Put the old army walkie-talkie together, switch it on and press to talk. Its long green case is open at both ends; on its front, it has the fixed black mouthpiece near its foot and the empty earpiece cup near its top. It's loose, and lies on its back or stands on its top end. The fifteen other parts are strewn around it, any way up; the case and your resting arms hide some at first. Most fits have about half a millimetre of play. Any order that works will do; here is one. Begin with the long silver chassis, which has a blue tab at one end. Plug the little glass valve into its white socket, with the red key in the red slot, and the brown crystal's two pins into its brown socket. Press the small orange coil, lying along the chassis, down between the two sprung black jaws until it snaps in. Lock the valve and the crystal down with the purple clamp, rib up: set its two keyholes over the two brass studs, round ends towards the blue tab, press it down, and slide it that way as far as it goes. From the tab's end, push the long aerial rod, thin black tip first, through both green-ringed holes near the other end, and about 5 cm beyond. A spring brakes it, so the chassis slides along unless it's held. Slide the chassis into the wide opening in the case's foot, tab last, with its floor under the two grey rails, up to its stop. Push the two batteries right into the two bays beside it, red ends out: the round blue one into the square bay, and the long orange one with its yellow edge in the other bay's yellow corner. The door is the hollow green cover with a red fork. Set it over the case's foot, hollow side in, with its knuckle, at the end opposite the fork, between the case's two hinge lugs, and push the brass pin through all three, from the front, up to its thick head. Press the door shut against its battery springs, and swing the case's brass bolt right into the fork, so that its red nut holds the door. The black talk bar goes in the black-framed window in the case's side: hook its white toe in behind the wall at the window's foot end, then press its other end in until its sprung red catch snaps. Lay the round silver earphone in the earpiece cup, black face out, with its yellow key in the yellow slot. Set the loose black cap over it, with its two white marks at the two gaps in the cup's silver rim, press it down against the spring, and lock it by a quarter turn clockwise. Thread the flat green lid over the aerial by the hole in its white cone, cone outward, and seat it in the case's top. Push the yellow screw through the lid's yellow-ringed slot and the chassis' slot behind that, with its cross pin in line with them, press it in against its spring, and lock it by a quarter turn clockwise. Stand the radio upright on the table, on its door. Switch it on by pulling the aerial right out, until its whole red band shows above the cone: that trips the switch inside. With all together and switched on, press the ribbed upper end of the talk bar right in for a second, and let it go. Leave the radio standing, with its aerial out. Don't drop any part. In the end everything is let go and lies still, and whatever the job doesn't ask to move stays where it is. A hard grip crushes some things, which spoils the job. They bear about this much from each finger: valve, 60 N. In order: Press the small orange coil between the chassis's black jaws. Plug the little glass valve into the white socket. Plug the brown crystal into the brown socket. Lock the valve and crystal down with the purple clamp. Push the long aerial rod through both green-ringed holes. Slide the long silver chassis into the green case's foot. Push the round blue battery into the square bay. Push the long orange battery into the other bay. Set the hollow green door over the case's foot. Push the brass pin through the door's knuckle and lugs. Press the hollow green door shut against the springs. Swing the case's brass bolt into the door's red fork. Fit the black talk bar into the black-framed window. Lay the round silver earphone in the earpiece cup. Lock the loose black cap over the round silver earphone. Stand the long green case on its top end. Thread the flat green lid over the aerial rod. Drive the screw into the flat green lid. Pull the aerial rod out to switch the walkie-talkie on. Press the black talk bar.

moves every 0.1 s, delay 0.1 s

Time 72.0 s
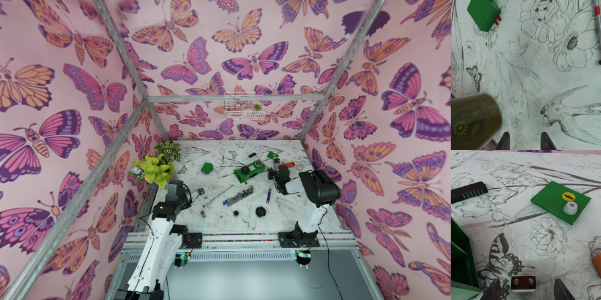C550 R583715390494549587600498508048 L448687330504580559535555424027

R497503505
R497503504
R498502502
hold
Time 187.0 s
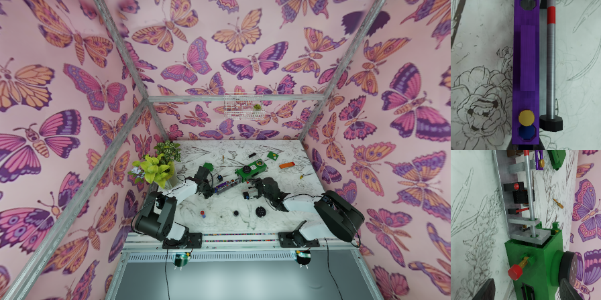C550 R536703355444553564483417553057 L481712346538589524552501414012

L501499498
hold
hold
hold
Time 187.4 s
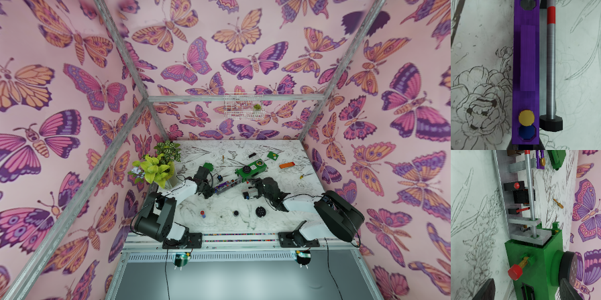C550 R536703355444553564483417553057 L481712345539589523551500414012

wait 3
L501501501
L502501501
L502501502
L503501502
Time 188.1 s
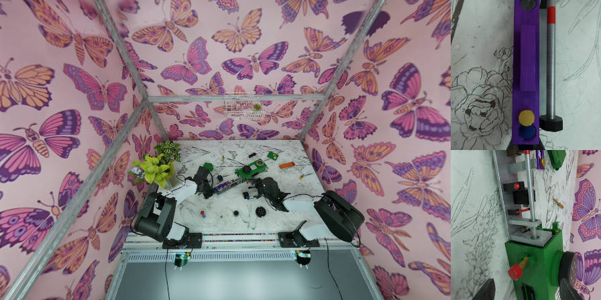C550 R536703355444553564483417553057 L481712345539589523551500414012

L503501503
L503501504
L503501505
L503501505
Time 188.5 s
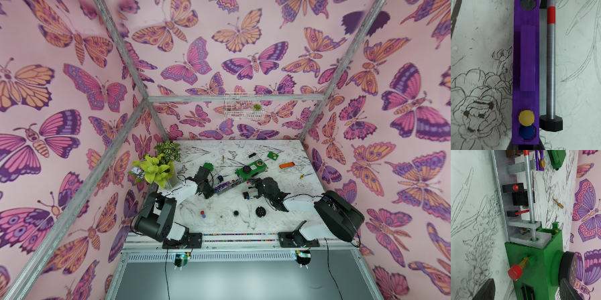C550 R536703355444553564483417553057 L482712345539589522551499414012

L503501505
L503501506
L503501506
L503502506
